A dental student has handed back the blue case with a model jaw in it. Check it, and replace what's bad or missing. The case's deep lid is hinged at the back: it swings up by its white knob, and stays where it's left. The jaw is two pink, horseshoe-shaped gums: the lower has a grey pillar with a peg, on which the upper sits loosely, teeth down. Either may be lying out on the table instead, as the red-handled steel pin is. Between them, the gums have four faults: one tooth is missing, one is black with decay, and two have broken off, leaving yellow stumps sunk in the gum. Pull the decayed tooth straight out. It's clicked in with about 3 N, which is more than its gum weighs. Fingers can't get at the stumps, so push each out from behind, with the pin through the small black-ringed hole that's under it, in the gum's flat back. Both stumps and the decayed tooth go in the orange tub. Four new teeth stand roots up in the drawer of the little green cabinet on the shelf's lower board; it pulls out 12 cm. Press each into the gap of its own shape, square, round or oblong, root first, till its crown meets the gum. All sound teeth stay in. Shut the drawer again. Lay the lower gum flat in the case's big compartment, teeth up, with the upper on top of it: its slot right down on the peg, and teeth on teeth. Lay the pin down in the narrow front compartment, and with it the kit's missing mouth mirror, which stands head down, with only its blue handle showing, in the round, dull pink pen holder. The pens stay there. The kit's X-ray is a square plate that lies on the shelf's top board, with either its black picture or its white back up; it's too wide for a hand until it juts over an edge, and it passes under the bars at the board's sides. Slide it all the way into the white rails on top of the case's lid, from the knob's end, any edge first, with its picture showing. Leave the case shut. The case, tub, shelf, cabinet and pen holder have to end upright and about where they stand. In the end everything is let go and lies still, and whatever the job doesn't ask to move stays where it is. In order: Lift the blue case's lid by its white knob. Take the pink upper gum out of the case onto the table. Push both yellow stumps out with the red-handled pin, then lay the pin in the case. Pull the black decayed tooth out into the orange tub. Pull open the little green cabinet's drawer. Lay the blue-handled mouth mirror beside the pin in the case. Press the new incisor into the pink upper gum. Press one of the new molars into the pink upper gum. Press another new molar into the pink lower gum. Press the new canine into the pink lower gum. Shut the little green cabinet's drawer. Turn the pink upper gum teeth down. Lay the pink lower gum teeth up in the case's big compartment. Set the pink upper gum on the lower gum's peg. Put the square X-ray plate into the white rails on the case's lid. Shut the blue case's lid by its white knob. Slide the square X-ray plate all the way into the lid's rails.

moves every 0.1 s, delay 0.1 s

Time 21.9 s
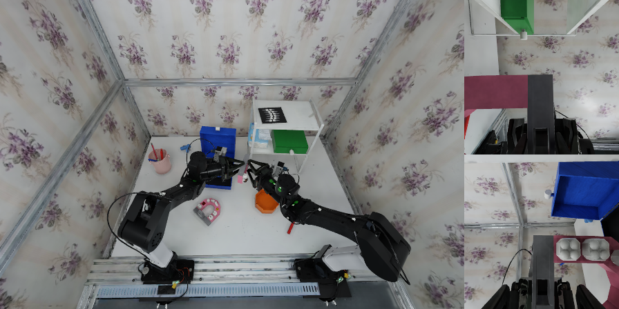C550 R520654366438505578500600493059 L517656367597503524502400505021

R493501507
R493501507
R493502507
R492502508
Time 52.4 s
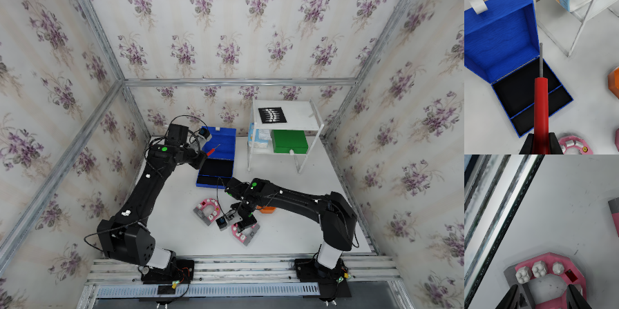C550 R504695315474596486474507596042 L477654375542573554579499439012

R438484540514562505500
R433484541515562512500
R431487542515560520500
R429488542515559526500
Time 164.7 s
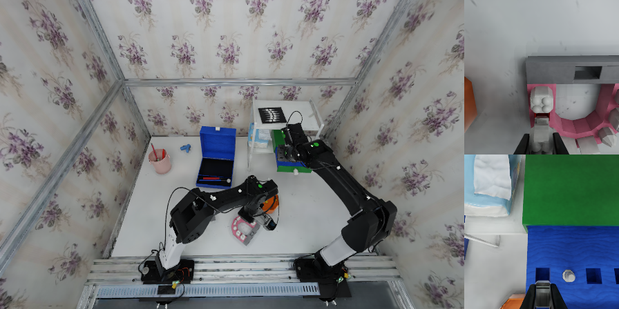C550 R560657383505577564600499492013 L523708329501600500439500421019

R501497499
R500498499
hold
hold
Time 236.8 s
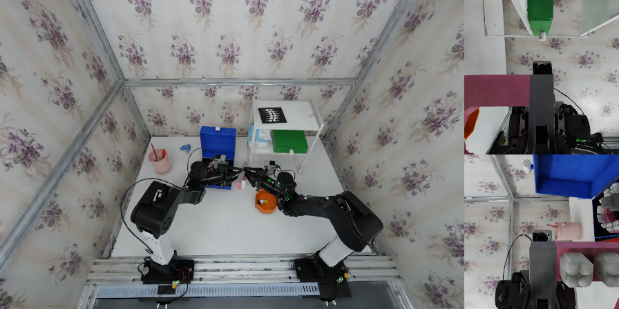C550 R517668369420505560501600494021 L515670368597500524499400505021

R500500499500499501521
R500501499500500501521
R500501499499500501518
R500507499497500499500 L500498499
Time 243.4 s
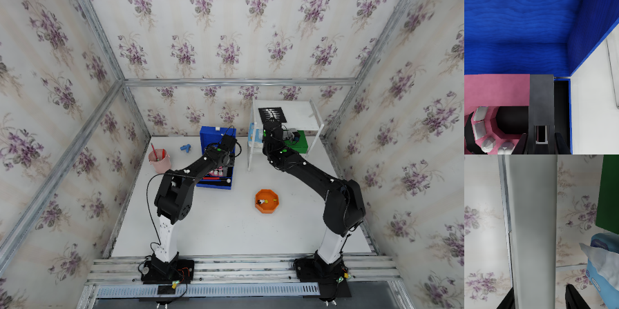C550 R549637414519515597494599486041 L496695401504583556600500494021

R496513489498498499500
R497513483497498498500
R498513478495499498500
R497513476495499497500
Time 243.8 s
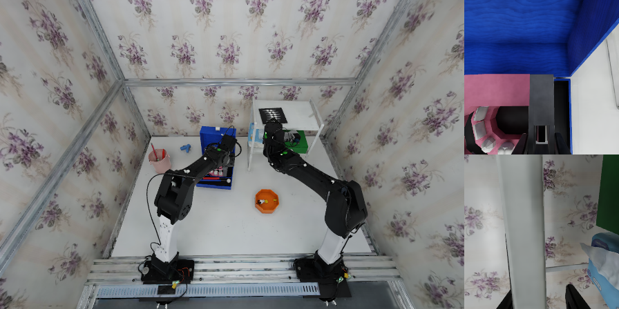C550 R549637411519514597493599488041 L496695401504583556600500494021

R496513475495499498500
R497513475495499498500
R497513475495499498500
R498513475496500498500
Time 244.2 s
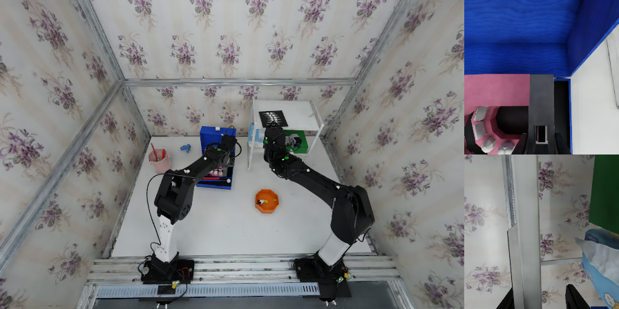C550 R549637405518514597494599487041 L496695401504583556600500494021

R498512475496500499500
R499512481496500499500
R499512488496500499500
R499512492496500499500
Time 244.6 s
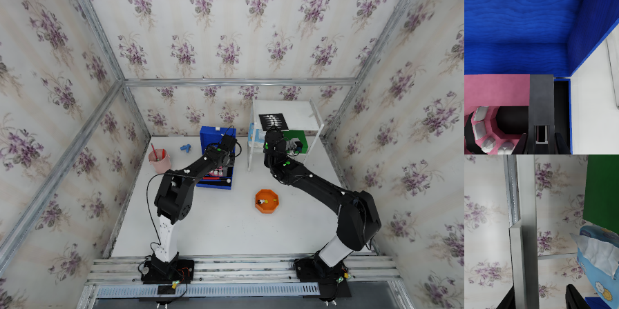C550 R548637400518514597494599487041 L496695401504583556600500494021

R499512493496500499500
R499507494496500499500
R499502495496500499500
R499502496496500499500
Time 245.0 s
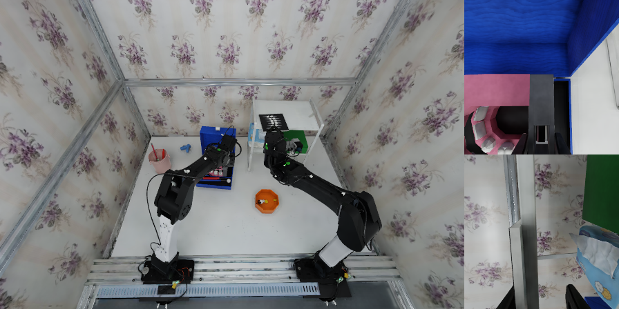C550 R548637400518515597494599486041 L496695401504583556600500494021

R499498497496500499500
R499495497
R499493497
R499491495
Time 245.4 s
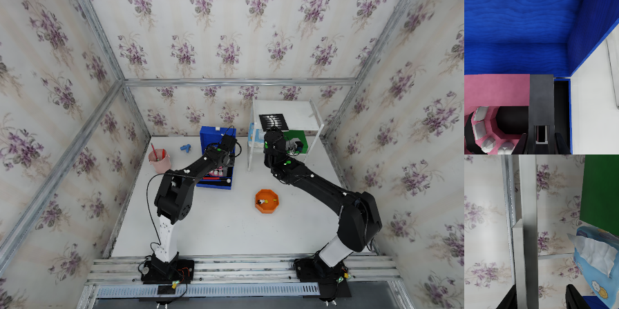C550 R548637400519517597496599483041 L496695401504583556600500494021

R499489494
R498486492
R498486492
R499486493
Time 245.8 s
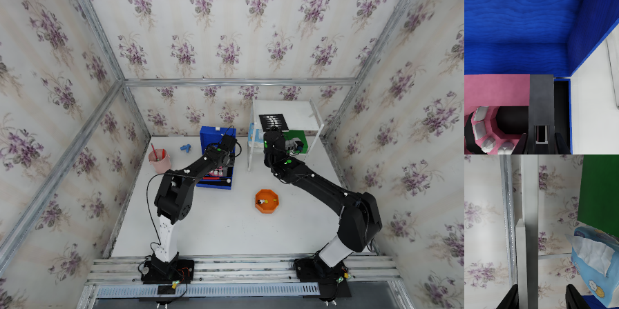C550 R548637399519519596497598481041 L496695401504583556600500494021

R500486495503500502500
R500486496503500503500
R500486496503500503500
R500486496503500503500
R500487497503500502500
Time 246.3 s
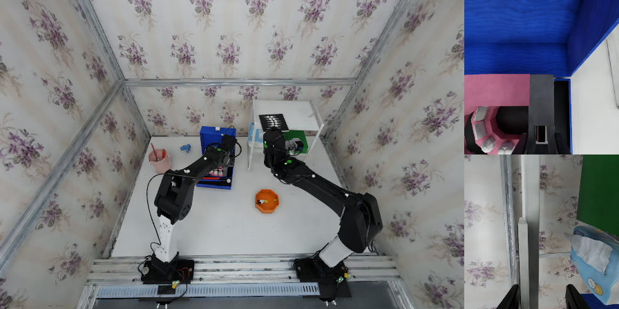C550 R548636398519519596497598482041 L496695401504583556600500494021

R500490498
R500496499
hold
hold
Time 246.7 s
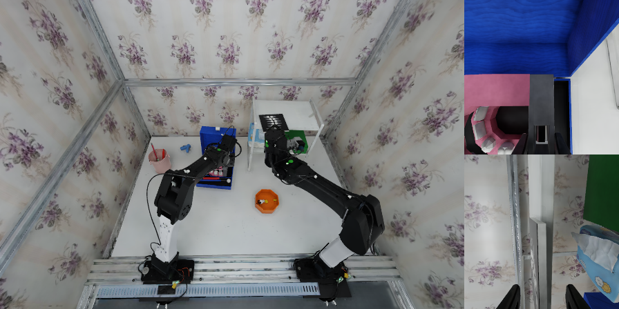C550 R548633397519517597496599483041 L496695401504583556600500494021

hold
R499500501501495500500
R499499502503491500500
R498500502503487500500
R498503503503485499500
R497504504503484498500
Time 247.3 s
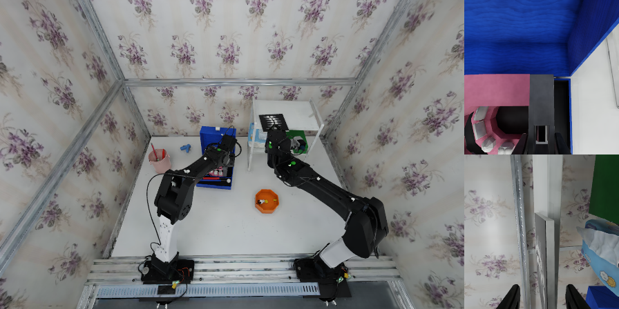C550 R548631397510513599494599487041 L496695401504583556600500494021

R494505504504483498500
R493505504504482498500
R492503504504481498500
R493502503505481498495
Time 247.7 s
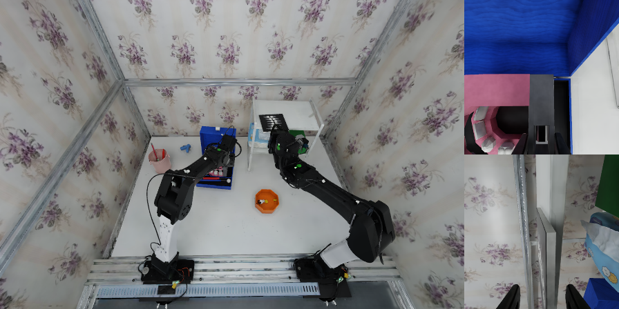C550 R548631398496510599496599490040 L496695401504583556600500494021

R492502502505481498495
R491502501505481498495 L500500499499500500490
R491502501505481498500 L499501498
R492502500504485498500 L500503499498500501490
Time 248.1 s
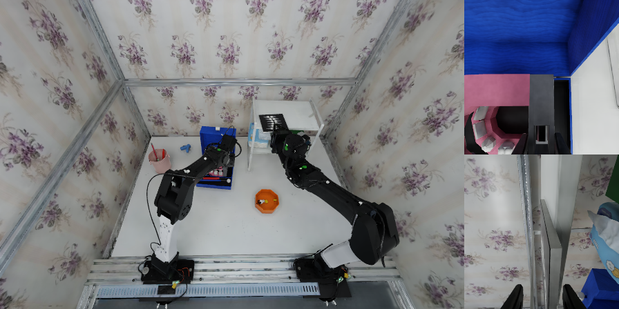C550 R548631399482506598496600494035 L495695401503583555600500494021

R493503499503489498500 L500504500
R494503498502492498500 L500505500
R496505498501495498500 L501508501
R498505499501496498500 L501509501
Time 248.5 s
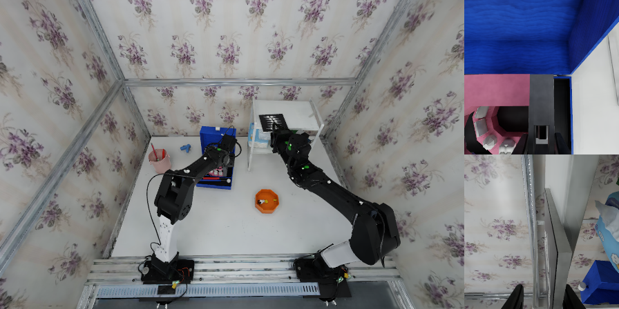C550 R546630398476504597496600495035 L495695401503583555600500494021

R500506500500497498500 L501511501
R500505500500498498466 L501512501500500500490
R500503500500499499466 L501513501501500499490
R499501500500499499488 L501513501
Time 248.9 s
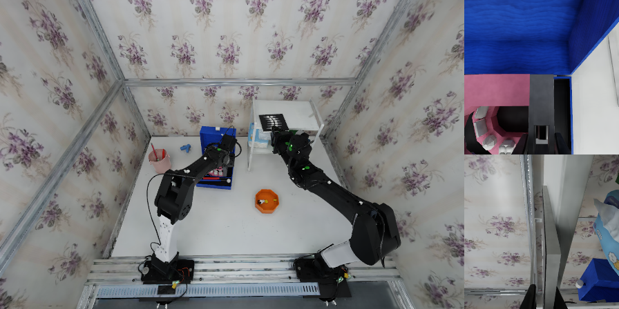C550 R546632398474504596498600495006 L496696401503583556600500494021

R499501500500500500495 L500512500
R500501500500500500495 L501507501
R500501500500500500495 L501506501
L500507500
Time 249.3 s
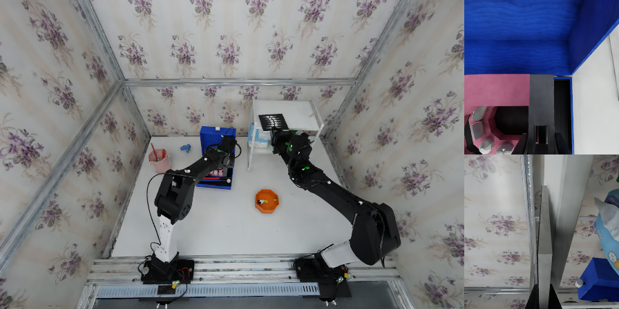C550 R546632398474504596498600496006 L496697401504583556600500494021

L500506500
L500504500
L500503500
L500503500
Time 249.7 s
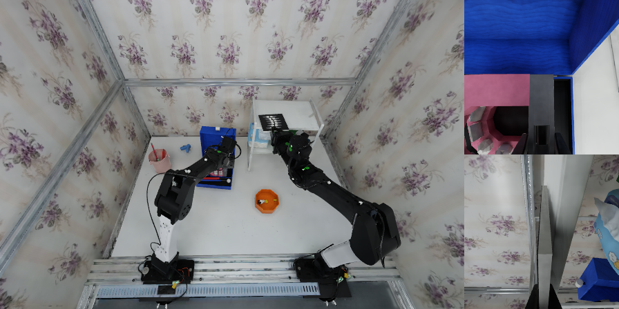C550 R546632398474504596498600496006 L496698401504583556600500494021

L500502500
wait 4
R500496497 L501503500
R500491494 L501507500
R500491477 L501509500
